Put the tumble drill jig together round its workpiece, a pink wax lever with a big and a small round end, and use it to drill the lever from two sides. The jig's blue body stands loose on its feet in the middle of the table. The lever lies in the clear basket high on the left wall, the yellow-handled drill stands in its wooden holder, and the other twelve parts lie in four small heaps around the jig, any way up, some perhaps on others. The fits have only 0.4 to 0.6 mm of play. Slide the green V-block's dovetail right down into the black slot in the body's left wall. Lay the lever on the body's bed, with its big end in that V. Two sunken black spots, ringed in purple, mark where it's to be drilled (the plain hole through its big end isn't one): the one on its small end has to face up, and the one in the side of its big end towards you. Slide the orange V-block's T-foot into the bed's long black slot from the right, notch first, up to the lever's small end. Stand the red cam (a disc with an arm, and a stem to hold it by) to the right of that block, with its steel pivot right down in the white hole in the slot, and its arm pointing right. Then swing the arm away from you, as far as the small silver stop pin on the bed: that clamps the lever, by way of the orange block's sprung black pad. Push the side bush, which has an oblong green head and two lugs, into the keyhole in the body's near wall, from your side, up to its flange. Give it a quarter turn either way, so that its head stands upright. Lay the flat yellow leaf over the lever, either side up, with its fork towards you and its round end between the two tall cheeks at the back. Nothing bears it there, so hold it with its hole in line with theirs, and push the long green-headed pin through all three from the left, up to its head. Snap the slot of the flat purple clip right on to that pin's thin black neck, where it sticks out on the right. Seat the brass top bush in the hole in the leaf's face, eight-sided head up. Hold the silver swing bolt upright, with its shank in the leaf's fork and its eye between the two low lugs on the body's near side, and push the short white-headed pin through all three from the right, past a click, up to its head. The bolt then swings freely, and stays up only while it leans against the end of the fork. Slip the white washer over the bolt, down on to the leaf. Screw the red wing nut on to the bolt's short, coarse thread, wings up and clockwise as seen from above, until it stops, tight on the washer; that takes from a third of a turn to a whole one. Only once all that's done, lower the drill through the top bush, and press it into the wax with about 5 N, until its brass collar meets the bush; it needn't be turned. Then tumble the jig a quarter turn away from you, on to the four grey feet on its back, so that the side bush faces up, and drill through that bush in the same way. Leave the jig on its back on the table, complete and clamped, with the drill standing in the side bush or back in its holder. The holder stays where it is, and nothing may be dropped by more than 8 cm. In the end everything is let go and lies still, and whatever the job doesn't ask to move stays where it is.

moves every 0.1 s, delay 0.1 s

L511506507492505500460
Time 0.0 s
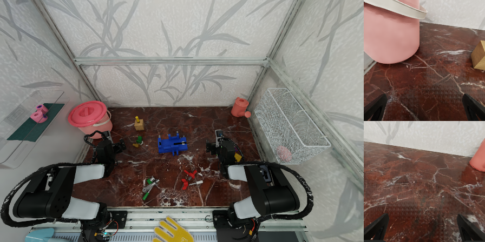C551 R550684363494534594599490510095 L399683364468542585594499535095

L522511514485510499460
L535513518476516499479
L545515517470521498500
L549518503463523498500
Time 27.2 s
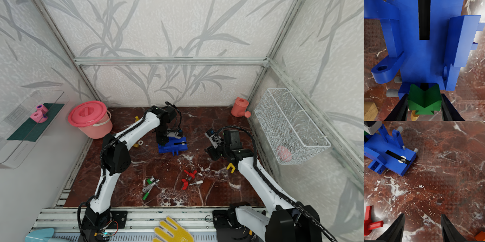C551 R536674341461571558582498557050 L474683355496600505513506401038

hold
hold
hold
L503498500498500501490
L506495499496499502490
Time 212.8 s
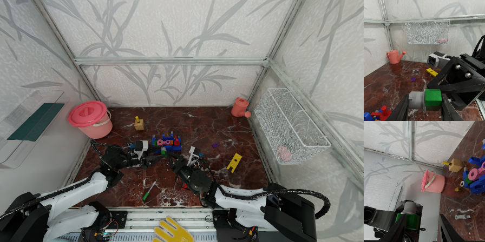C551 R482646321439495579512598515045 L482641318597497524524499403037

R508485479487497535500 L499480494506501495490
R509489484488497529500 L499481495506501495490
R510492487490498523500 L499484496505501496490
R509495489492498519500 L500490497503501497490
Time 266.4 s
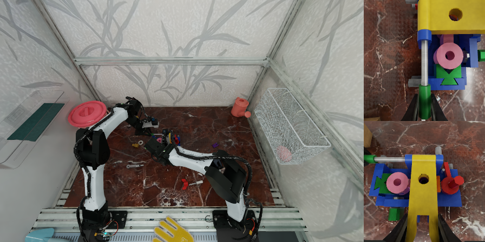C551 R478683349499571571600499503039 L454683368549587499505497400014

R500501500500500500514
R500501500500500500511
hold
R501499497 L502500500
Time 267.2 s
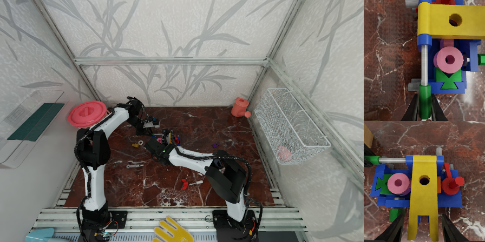C551 R478683349498570571600500503052 L456683368549587500506496400014

R503493491 L507500500
R503493490 L508500501
R503493489 L509500501
R503493490 L509500501
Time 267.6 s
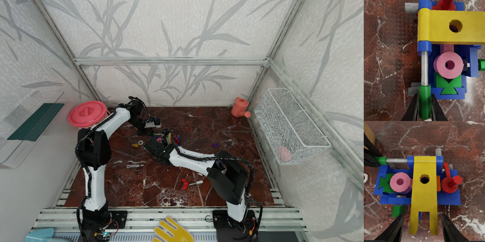C551 R478681348497570571600501503052 L458683368549587500506497400014

R504493490 L509499501
R504492491 L509499501
R504492491 L508500501
R504491491 L509499501
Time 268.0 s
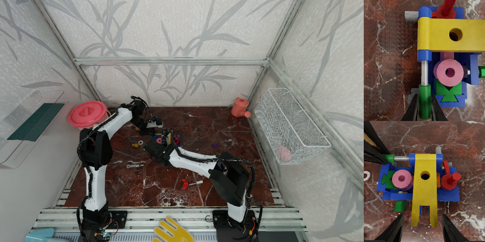C551 R478680346497571570600501503052 L461683368549587500506497400014

R504491491 L509499501
R504490492 L509499501
R504492494 L509499501
R504493496 L509499501
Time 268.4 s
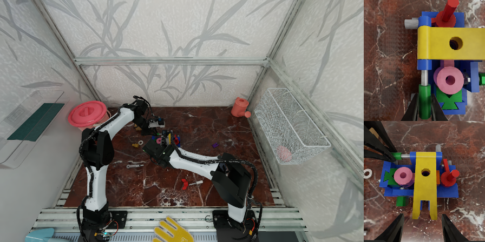C551 R478678344497571570600501503052 L463683368549587500506497400014

R504494498 L508499501
R503494498 L508499501
R503494498 L508499501
R503494499 L507499501
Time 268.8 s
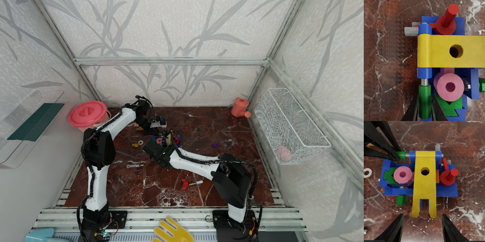C551 R478678343497572570600501503052 L466683368549587500506497400014

R502494499 L507499501
R501495500 L508499501
R500496501 L506499501
R499497501 L504499501
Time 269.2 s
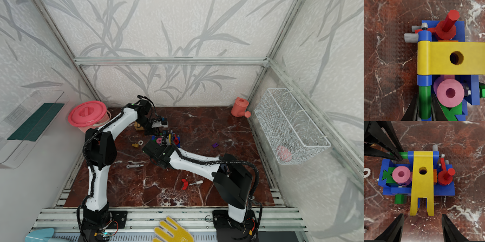C551 R479678343499571570600499503052 L468683368549587500506496400014

R499497501 L504499501
R498498501 L504499501
L504499501
L503499501
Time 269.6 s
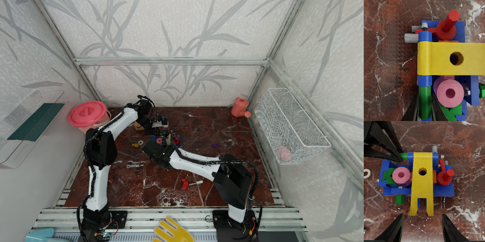C551 R479677343499571571600499502052 L468683368548587499506496400014

L503499501
L503499501
L503499501
L503500501
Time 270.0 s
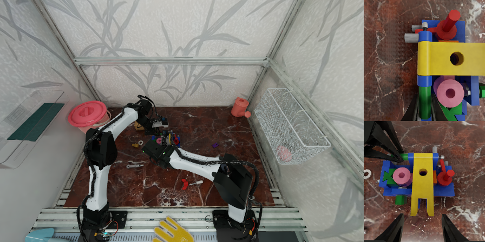C551 R479677343499571571600499502052 L468683368548588500506496400014

L503499501
L503499501
L503499501
L503499501
L503499501
L503500501
L502499501
R500500500500500500495 L502499501501500498514
R500500500500500500495 L502499501501500498512
R500500500500500500495 L499500499500500499507
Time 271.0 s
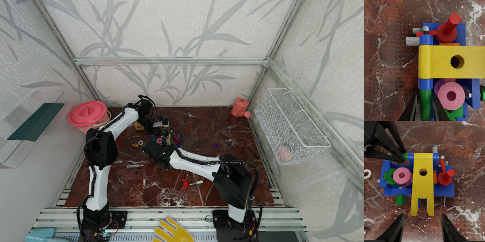C551 R479677343499571571600499502049 L470682369550587501505498400022

R500500500500500500495 L490503498498499502500
R500500500500500500495 L487504497497498503500
L486504497497498503500
L488504496497498503500
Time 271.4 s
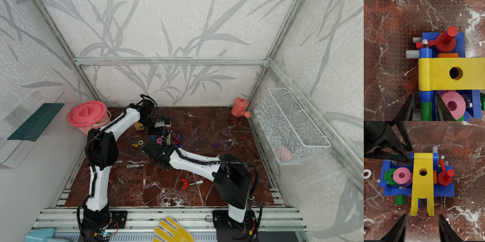C551 R479677343499571571600499502042 L472682369551586501504499400026

L491504496497499503500
L495503496
L498501497
hold
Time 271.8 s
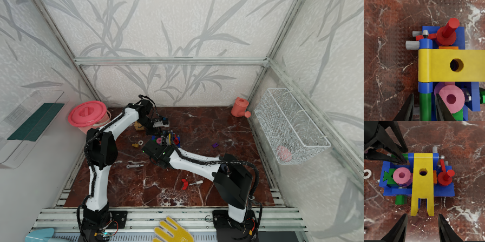C551 R479677343499571571600499502042 L470682368550587500506496400026

R509499507498494492500 L486495500
R519497514497489483500 L474489501
R533495521494481473500 L457489500502503501500
R544496525491476466500 L446488499503505501500
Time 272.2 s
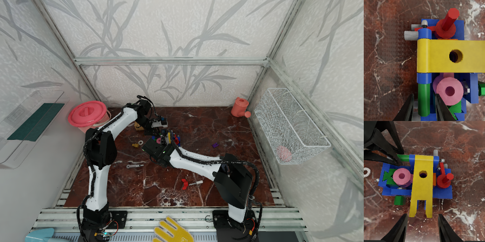C551 R481675346501571571599490509042 L463683368548588498507494400026

R551498523487471461500 L436496494505512502500
R551498518484467460500 L430503489507518504500
R551499513481464461500 L433506485508522504500
R551502510479463462500 L438507483507524503500
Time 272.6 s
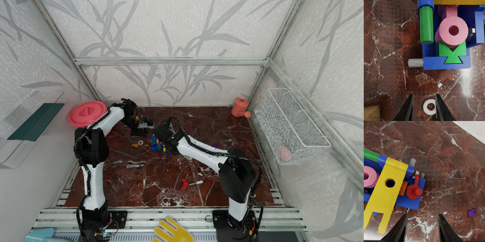C551 R496672355510575565587462531042 L443686368546589496501495400026

R552507507477462463500 L452502483507523502500
R552511505476461465500 L462500483506521501500
R552517502474460467500 L473500483504517500500
R552521501472459469500 L479498484503514499500
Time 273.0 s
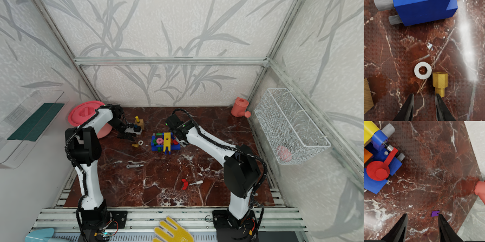C551 R513671360518582555556446562042 L426691365543590492484499401026

R551527499471458472500 L487495489502510499500
R550532497469457475500 L494493492502507499500
R549540493467456477500 L500491494501505500500
R550548488465456478500 L501491495501503500500
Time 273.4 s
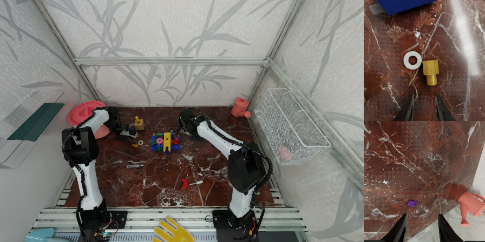C551 R531673363523587544517452586042 L421692363543590490476501403026

R546552483465458481500 L501491495
R541552481466460485500 L502491495
R531545482471465490500 L502492496
R525540483475470493500 L501492497
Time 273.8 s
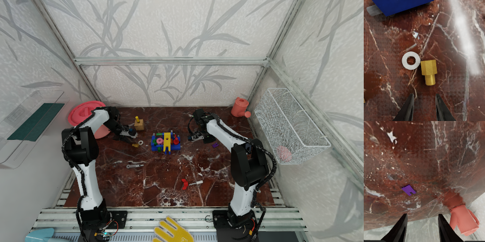C551 R546681362527592529478477595042 L420691362543590490474501403026

R518534484479476496500 L501495498
R514533483480480497500 L500498499
R509529484483486498500
R505527484486491499500
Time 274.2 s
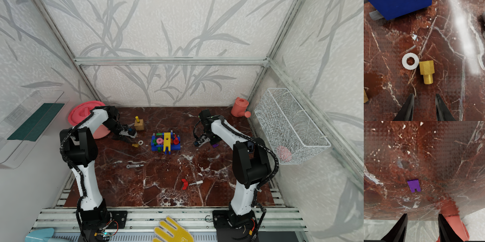C551 R552685362527593523458490590042 L420689361543590490474502404026

R503525484488495500500
R502524483488497501500
R502523483489498501500
R503523483489498501500
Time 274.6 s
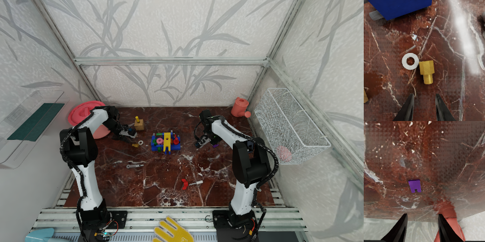C551 R552686362527594522454492588042 L420689361543590490474502404026

R503520486490499501500
R502512490493499500500
R501504494496500500500
R500500496
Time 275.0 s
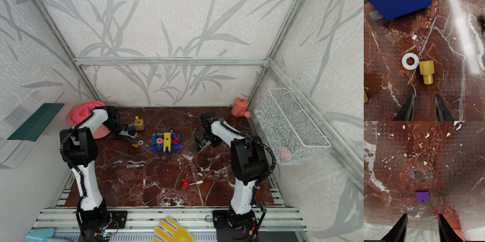C551 R553691359526595515453499588042 L420689361543590490474502404026

R500499498
hold
hold
hold
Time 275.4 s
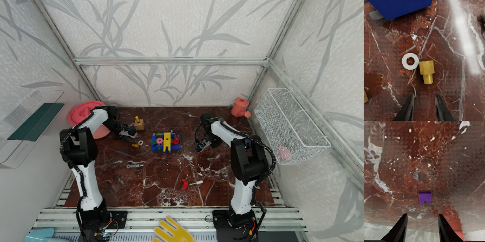C551 R553692358526596514453500588042 L420689361543590490474502404026

R500498501
R500499502
R500499502
R500499502
R500499502
R500499502
R499499502
R499499501
R499499501
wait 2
R501504503501498500500 L501505498500497499508
R502508505502497500500 L502510496499493497508
R503513506502497500500 L503511497500491497505
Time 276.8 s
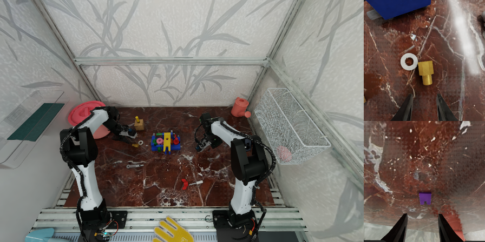C551 R553692358525596514452500588042 L421691360543590489474500403031

R504517504500497500500 L504506502503490496500
R505519501499497500500 L504500508505491497500
R505520500499497500500 L505498510506493497500
R504516499 L503495511506495498500
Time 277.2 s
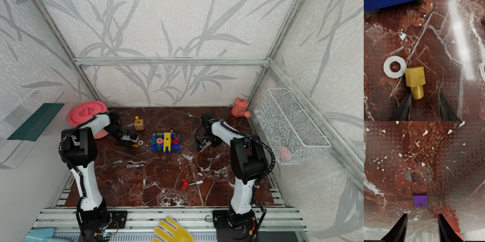C551 R554694360525595517451497587042 L422697357545589488480497402033

R503514499 L504496509505496498500
R503513499 L505495508505497498500
R503514498 L506496507504498498500
R504515497 L506496506504498499500
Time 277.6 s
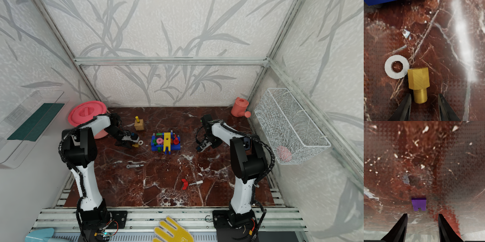C551 R554697361525595518451497587042 L422700358545589490483498402033

R504515497 L507497507504498499500
R504515497 L507498505504498498500
R503513497 L507496506504499499500
R502511496 L506496505503499499500
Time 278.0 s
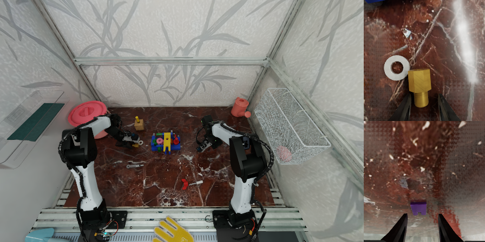C551 R555699362525595518451497587042 L423701358546588492484499401033

R502509495 L505496505
R502508495 L504496505
R502508495497499499500 L504496504
R502508495497499499500 L504496504
R502507495 L503496504
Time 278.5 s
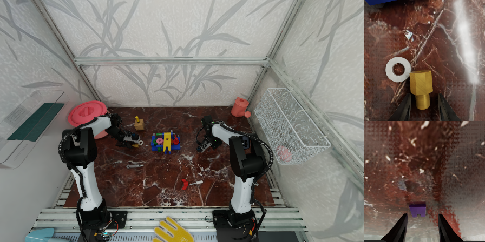C551 R555700362525595518450497587042 L424701358546588493484500401033

R502504496 L502496503
R501501498 L501496502
L501496501
L501496501
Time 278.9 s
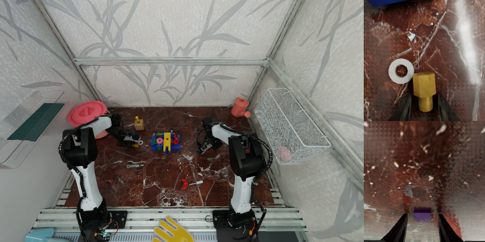C551 R556701360525596516450499586042 L424701359546588494485501401033

L500496501
L500497500
hold
hold
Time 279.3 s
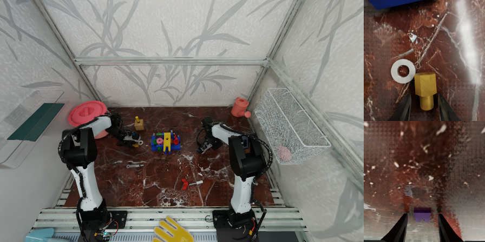C551 R556701360525596516450499586042 L424700359547588494485502401033

hold
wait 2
R500500500500500500469 L500500499500500500475
R500500501500500500469 L500500499500500500475
R500500500500500500484 L500500499500500500487
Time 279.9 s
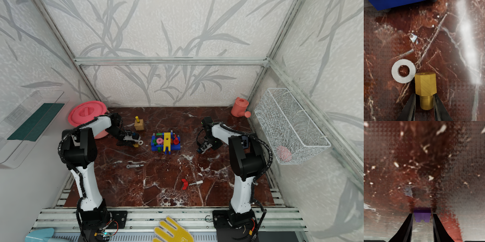C551 R556701360525596516450499586021 L424700359547588494485502401016

R500500500500500500491 L500500499500500500493
R500500500500500500491 L500500500500500500492
R500500500500500500491 L500500500500500500492
hold
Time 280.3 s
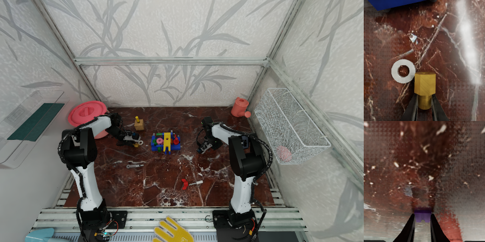C551 R556701360525596516450499586021 L424700359547588494485502401016

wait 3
R499484501 L500485501
R499467501 L500469502
R493449503501501504490 L500453501
R487436506504503508490 L500442502
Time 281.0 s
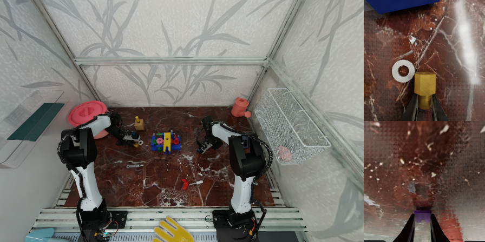C551 R556699360525596514450501586021 L424696359547588494485501401016

R466440510506508522490 L513446498502492502490
R447449514506512534490 L526454495502484504490
R432460515504515543490 L541468493503475504490
R423466515501516548490 L547480497505468503490
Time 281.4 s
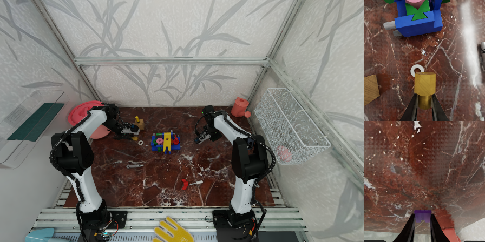C551 R547684366507598520457485589021 L430679359545589502492506401016

R418469514497514551490 L546487503508462498490
R413472514494512553490 L543487510510458494490
R413473511489510554490 L542481513513456488490
R413469510488507554490 L544474514515456482490
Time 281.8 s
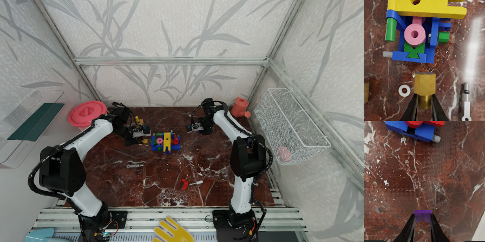C551 R526677371467592521481472594021 L447675350543589516520508402016

R416467509486504555490 L541471512514459478490
R419465507485501555490 L537468513513462475490
R429471503484497551490 L529469516512468475490
R438477499483494548490 L523471517511473477490
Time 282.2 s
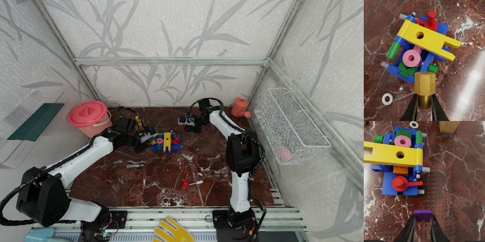C551 R504674373429569514500481598020 L461671344548580536553507415016

R451487494485492540490 L518473518510478480490
R462494490486491534490 L515474517509482482490
R474500492491492524490 L511477519509487487490
R482502495496494517490 L507480520509491491490
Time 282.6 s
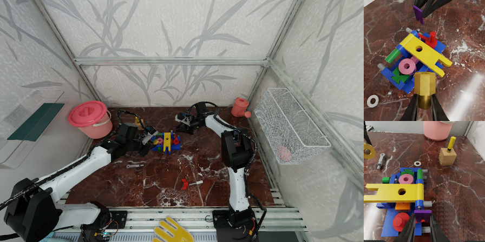C551 R491675373409542503502496600020 L466667343553572546567498426016

R487498497500495511490 L505483521510493494490
R490494497501496508490 L503485520509495496490
R491493498501497506490 L503486519509496497490
R492494497500497505490 L503485518509497498490
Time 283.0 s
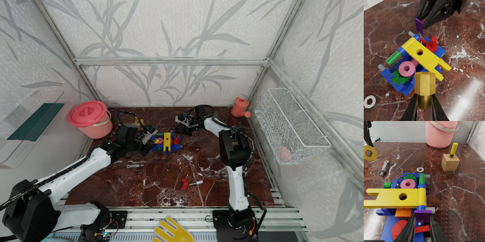C551 R488676372406534500500498600020 L467666344553570548570495429016

R493495496500497504490 L503486517509497498490
R493496496499497504490 L503488514508498498490
R494497497499498503490 L504490511506499498490
R496498498 L503493507504500499490
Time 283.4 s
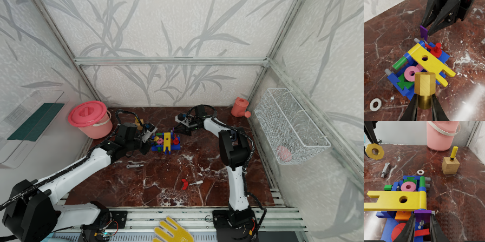C551 R487675372405532499498498600020 L467664347553566553572498431016

R498499499 L502497504
L502499502
hold
hold
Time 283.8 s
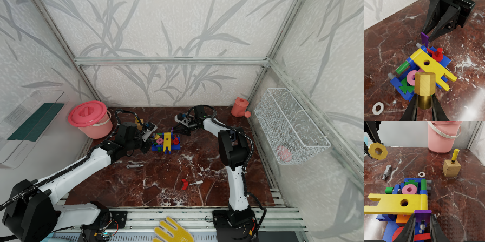C551 R486675372405530498498498600020 L467663348553564555572500431016

hold
hold
hold
hold
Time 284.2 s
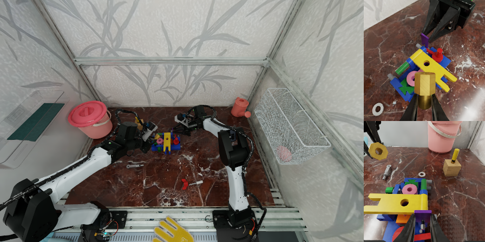C551 R486675371405530498498498600020 L468662348553564555572500431016

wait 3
R501501501
R501502501
R501503501
R502504501
R502505501499500499490
R502506501
R502505501
R502504501
R502502501
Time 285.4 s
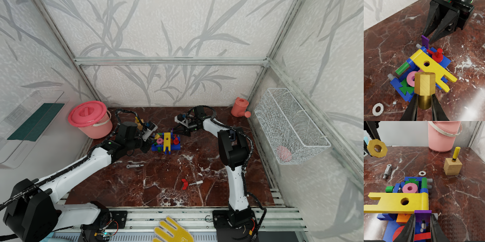C551 R486676371405530498498500600021 L468662348553564555572500431016

R502502501
R502502501
R502502501
R502502501
R501501502
R501501502
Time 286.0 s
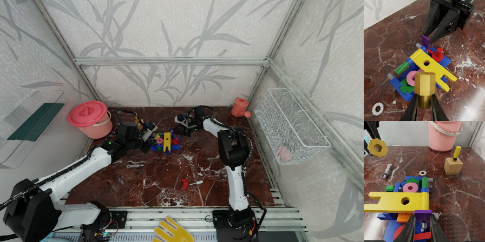C551 R486676371405531497497500600021 L468662348553564555572500431016

R501499502
R501498502
R500498502
R500498501
R500499501
R500499502
R500498501
R500498501
R500499501
